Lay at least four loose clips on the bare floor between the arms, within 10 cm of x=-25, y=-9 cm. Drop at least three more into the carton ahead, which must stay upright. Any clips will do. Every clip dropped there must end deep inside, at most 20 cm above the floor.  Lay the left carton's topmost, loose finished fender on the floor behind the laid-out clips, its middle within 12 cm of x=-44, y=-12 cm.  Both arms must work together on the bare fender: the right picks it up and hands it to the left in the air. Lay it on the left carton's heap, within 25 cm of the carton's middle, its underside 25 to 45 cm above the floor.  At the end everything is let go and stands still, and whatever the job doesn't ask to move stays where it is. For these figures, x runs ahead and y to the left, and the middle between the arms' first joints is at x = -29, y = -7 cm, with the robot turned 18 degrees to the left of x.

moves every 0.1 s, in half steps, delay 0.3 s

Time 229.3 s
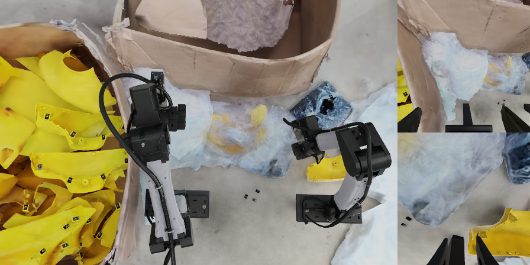C580 R601832292502600499595499530031 L472722305503588547600498497092

R564500563500530500500
R564498563500530500500
R564498563500532500500
R563500565500532500500
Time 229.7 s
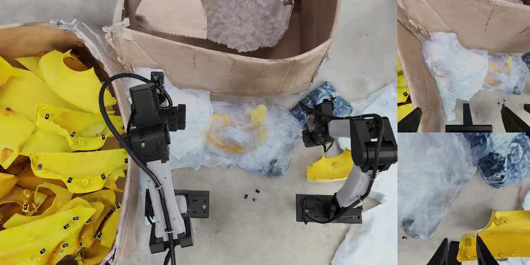C580 R611833302501600498599499513031 L472722305503588547600498497092

R563502565502532500500
R563504565500532500500
R559508565500530500500
R556514570500528500500
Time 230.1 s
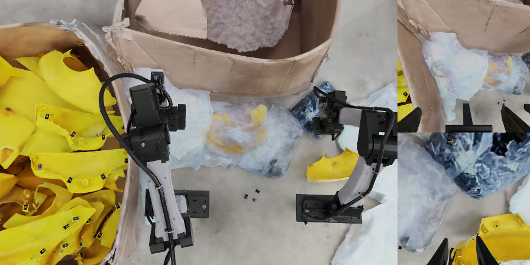C580 R621833314501600498600499497031 L472722305503588547600498497092

R555518568500526500500
R550524569500522500500
R546528570500518500500
R542532569500516500500
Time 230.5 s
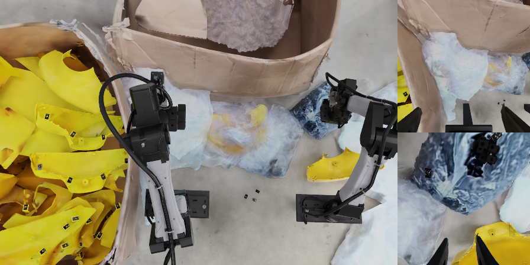C580 R629836325501600498599499484031 L472722305503588547600498497092

R539534566502514500500
R534532559502512500500
R530528548500510500500
R526522539500508500500
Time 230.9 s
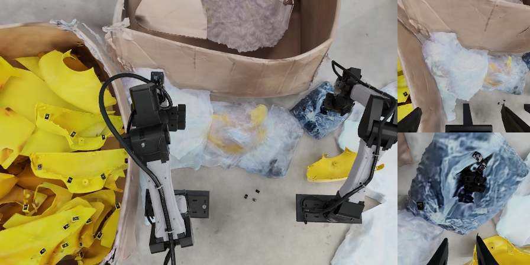C580 R635842337501600498597499477031 L472722305503588547600498497092

R522516530500508500500
R520516521500506500500
R518516512500506500500
R517518506
